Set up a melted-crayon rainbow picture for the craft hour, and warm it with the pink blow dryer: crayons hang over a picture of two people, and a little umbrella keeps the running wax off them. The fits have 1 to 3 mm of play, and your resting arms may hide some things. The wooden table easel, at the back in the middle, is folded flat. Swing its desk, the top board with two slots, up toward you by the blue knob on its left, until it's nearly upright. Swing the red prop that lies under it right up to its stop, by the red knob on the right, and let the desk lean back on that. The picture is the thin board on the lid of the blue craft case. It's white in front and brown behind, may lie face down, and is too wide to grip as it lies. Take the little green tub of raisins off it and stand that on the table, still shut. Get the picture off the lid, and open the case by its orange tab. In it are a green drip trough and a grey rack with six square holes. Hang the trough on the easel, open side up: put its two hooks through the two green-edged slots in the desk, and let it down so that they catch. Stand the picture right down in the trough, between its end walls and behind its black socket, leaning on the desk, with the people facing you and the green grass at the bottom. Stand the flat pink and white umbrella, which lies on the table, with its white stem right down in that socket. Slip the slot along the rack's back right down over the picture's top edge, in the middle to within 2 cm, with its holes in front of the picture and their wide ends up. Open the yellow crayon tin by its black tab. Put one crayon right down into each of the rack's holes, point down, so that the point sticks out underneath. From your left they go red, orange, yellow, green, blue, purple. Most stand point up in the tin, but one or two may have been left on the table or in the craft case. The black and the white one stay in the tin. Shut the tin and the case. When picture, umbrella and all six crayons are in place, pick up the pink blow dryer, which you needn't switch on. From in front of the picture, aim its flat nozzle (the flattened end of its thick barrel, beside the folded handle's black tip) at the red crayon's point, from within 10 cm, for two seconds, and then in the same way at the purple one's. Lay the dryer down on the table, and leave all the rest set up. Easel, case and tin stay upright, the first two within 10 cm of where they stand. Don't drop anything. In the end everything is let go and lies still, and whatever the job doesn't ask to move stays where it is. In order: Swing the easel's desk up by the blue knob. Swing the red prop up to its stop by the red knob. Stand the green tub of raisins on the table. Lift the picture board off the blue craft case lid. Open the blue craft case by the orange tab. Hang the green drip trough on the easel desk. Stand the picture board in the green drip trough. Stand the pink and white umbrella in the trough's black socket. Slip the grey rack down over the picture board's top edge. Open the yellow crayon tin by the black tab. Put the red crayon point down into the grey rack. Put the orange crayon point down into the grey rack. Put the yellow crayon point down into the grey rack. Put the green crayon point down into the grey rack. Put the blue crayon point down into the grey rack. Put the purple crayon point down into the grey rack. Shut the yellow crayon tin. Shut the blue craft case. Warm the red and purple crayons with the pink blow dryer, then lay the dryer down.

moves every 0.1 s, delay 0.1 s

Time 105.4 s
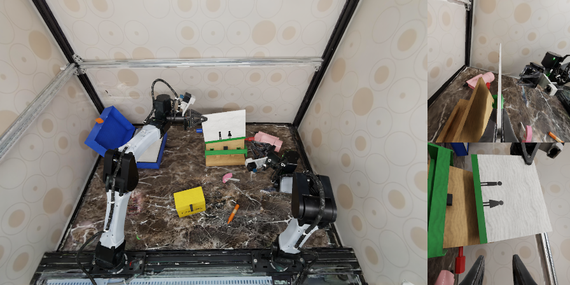C550 R538671393434500575508400506032 L489650413600507507508479403004

L506516507509502499497
L506519507507501500497
L505517507506501500497
L505514507506501500497
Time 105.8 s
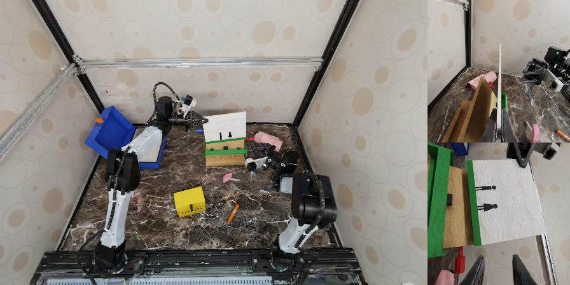C550 R538671393434500575508400506032 L491653414600506506507484402004

L504513507506501500497
L504513507506501500497
L504512506505501500497
L503509505505501499497
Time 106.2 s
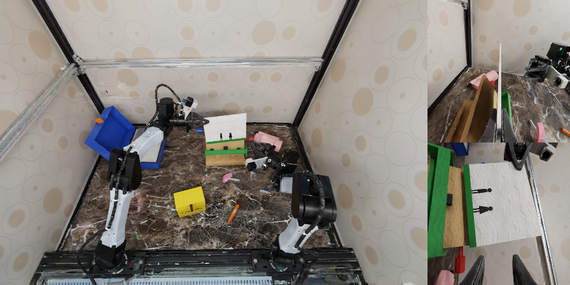C550 R538671393434500575508400506032 L491656415600507506506487401004

L503507504504501499497
L502505503504501499497
L502506503
L502507503
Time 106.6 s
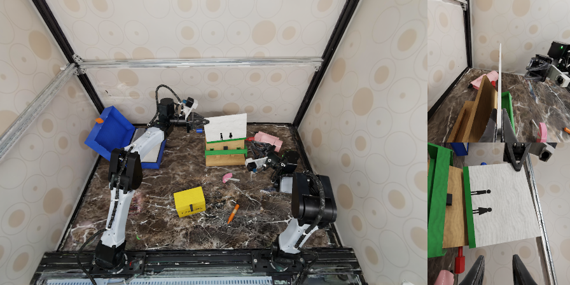C550 R538671393434500575507400506032 L492656415600506505506489401004

L502507503
L501504502
hold
L500496500
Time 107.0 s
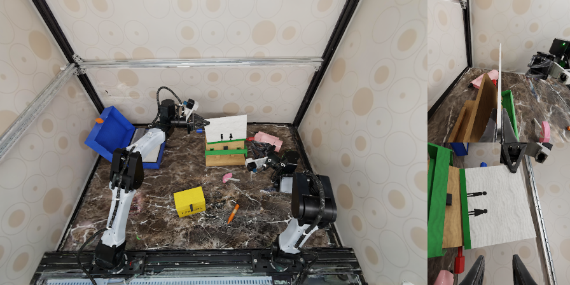C550 R538671393434500575507400506032 L492659416600506505505490401004

L500496500
hold
hold
hold
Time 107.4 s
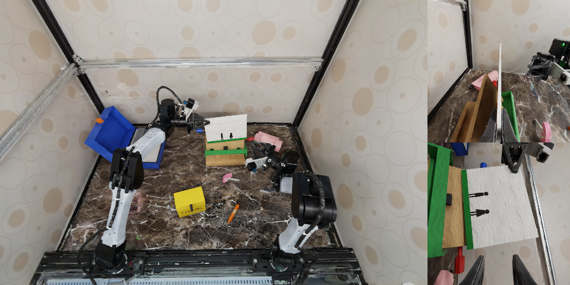C550 R538671393434500575507400506032 L492658416600505505505491401004

hold
L499504500
L499508500
L499512500
L499516500
L499520499
L499521498497499500497
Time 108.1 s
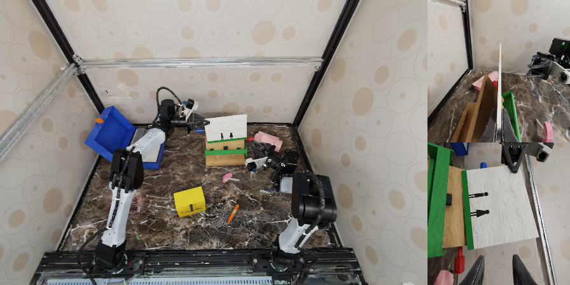C550 R538671393434500575507400506032 L492658416600505504505493400004

L499522497497499500497
L498521498497498501497
L496516500498497501497
L493512502499496501497
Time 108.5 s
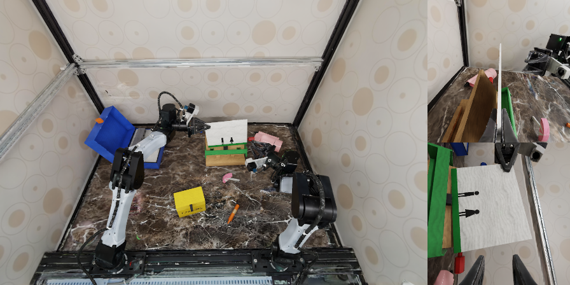C550 R538671393434500575507400506032 L493663413600504502502490401004

L490511503498496501497
L487511504498496501497
L487511504497497501497
L485511504496497502497
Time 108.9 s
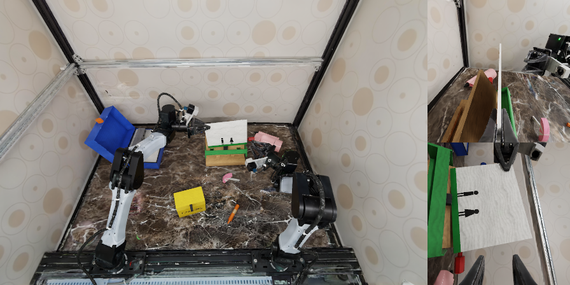C550 R538671393434500575507400506032 L492663413600504502502491400004

L486511504496497502497
L486511504496497502497
L489511504495497503497
L493511505493498505497
L494511506492498507497
L496511507491498508497
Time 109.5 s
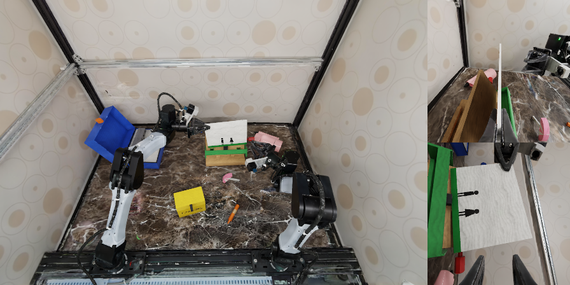C550 R538671393434500575508400506032 L492663413600505502502491400004

L499513507490498508497
L500517506489498509497
L501522506488498508497
L501524505487498507497
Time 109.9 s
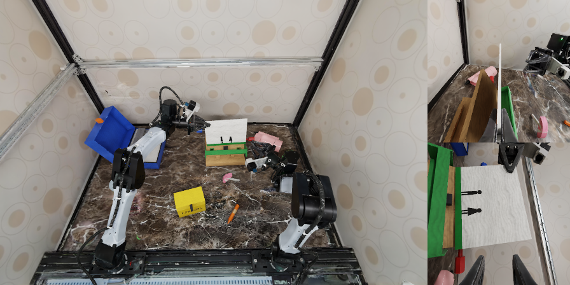C550 R538671393434500575508400506032 L493661415600510501502488401004

L499523504489498506497
L500523503489498504497
L501521502490498503497
L501519502492498503497
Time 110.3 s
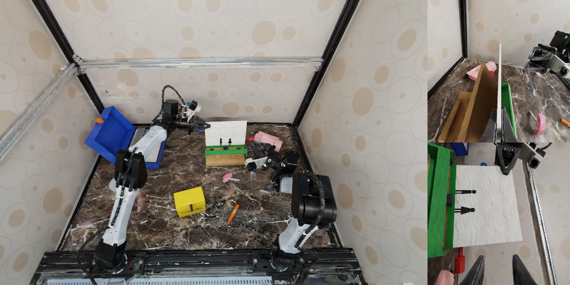C550 R538671393434500575508400506032 L493664416599513501503482402004

L501517502493498503497
L500516502493498502497
L500515502493498502497
L500515502494498502497
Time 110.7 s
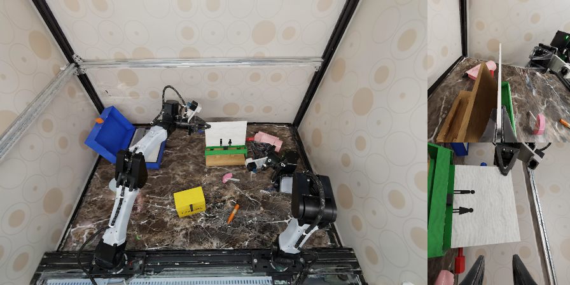C550 R538671393434500575508400506032 L493665416599513501503481402004

L500515502494499502497
L500514501495499502497
L500512501495499502497
L500511500496499502497
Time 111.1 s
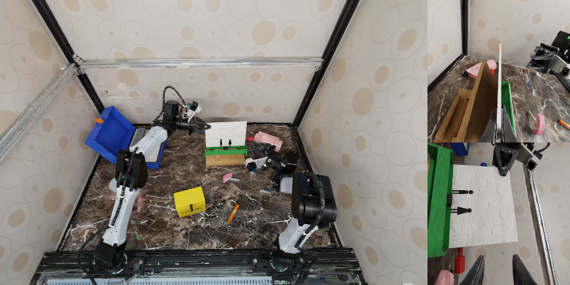C550 R538671393434500575508400506032 L493666416599514501504478403004

L500509500497500501497
L500507499
L500506499
L500506499
L500506499
L500506500
L500505499
L500505499
L500505500
L500505499
L500505499
L500505499
L500505500
L500505499
L500505500
L500505500
R499502494495503505500 L500504500499500501515
R499504488491505510500 L500504499499500501515
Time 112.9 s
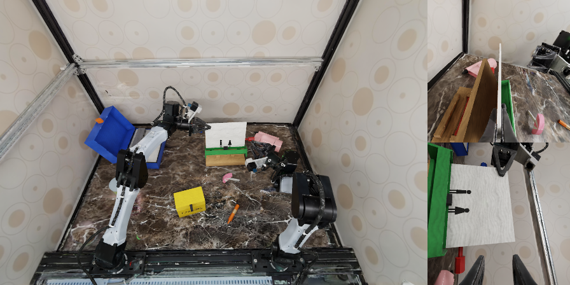C550 R538672393434500575508401507032 L493667416599514502505476403005

R499504482487508514500 L500503500499500501512
R501495481487511516500 L500488500
R500489481488512518500 L500489502
R501492481487513519500 L500489502
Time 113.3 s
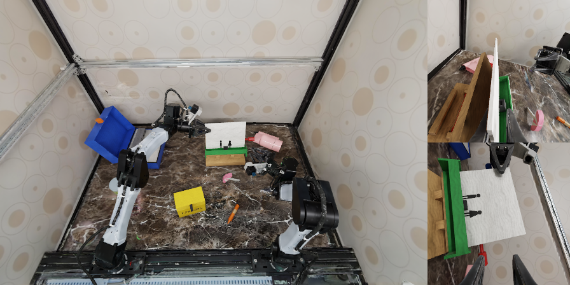C550 R538676386439504579521405521032 L493671416599515499503474403016

R501500482485513521500 L488488502
R501504482484513521500 L476486503502498500500
R500506483483512522500 L470489495504497502505
R499506484484512522500 L467491485506496503505
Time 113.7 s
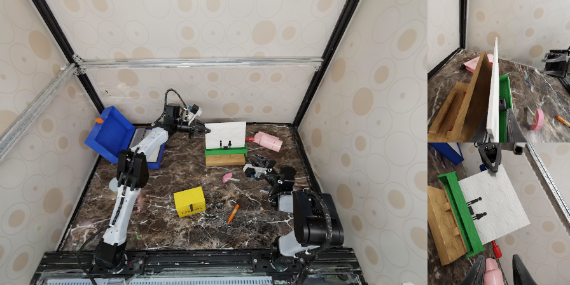C550 R537677379447506585541415532032 L492672415599516499504473404017

R498506486485511521500 L476493474511495505513
R497507488487510519500 L492481468519496506511
R498506490488509517500 L505468468526498506506
R497507490489508517505 L513463469531499506510
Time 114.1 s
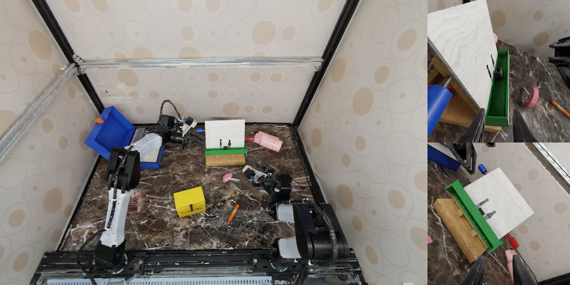C550 R535681373453511588559430540032 L484685406596528503512466407031

R496507490489508517505 L513468469531500506510
R495507490490507516500 L508474475529499506506
R494506490491508516500 L506477477528499506510
R494506490491508517500 L507478478529499506510
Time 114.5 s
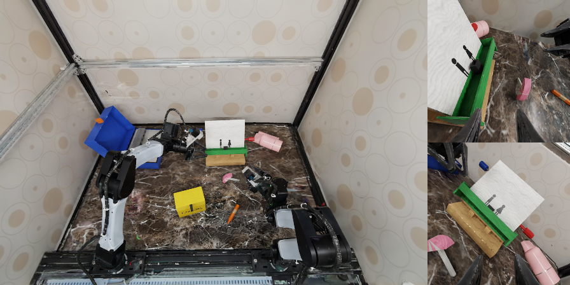C550 R532685369456516589571445545036 L488688392592538505513481403042

R494505491492507516500 L507476480527500505505
R494505490492508518500 L509474481527501505507
R492505488491509520500 L509474482527502505507
R489508485490510522500 L506472491523501502500
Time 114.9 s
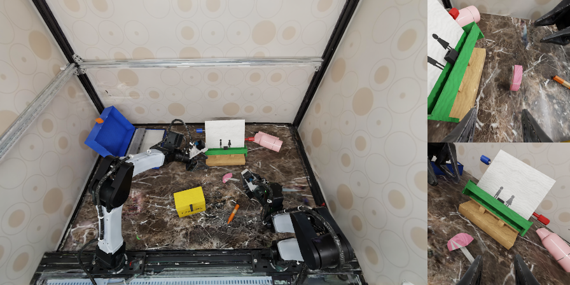C550 R529691364458521588580463547036 L490693380587548508511496401053

R489509485489511524500 L504468502520500498500
R490509488489512525505 L502464512517499495500
R491508490489513525505 L501464512514499494500
R492505495490515525500 L501462511513499493500
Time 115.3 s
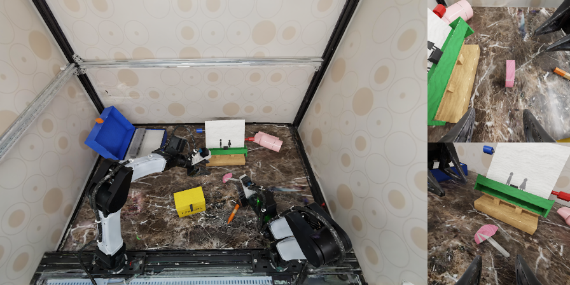C550 R523698357459528587588488546040 L492695376584553510509504400055

R492502499492516526500 L501462510512500493500
R493502505492518526500 L501465509511500494500
R493500509493519526500 L501474508508500495500
R495489512499516520500 L501487505504500497500
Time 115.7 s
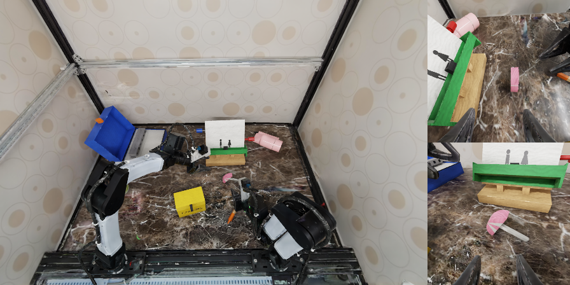C550 R519705354463535586593512535041 L492688378586549514510512401055

R494485517501515519500 L502496502
R495486517501515517500
R494490515500513516500
R495491512500511513500
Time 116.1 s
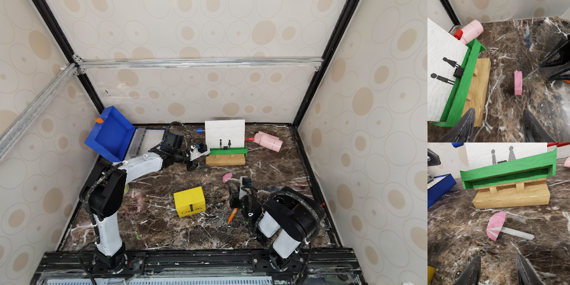C550 R517704357469534589593528522041 L492686379587547516510515402055

R496494511500510511500
R495495510500510510500
R494498510500510509500
R495497510500510509500
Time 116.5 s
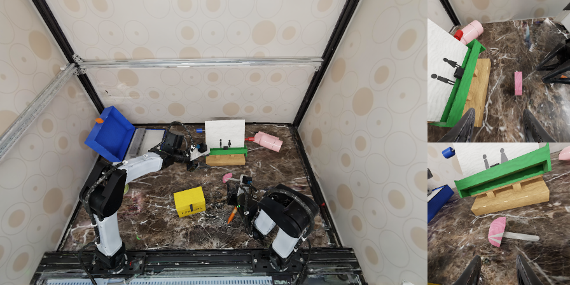C550 R515705360473533591591539513041 L492685379587547516510515402055

R497496508501508507500
R499494506501506504500 L500502499
R499494504502504502500 L500503499
R498494504502502501500 L500503500
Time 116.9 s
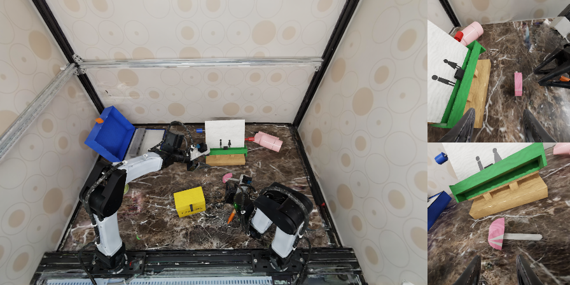C550 R514705361477533592590544506041 L492685379587546516510515402055

R497493504 L500503500
R497493504 L500503500
R498494503 L500503499
R499495502 L500504499
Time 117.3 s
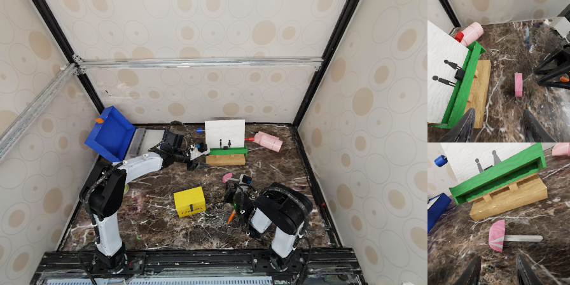C550 R514705362478532592589545506041 L492685379587546516510515402055

R500497501 L499503499
R499497501 L499503500
R499498500 L499503500
R499498500 L500503500
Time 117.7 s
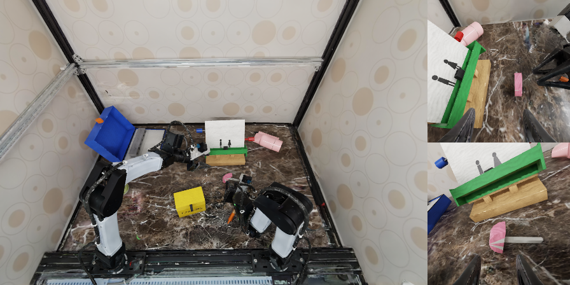C550 R514704362478532592589545505041 L492685379587546516510515402055

L500503500
L500502500
hold
hold
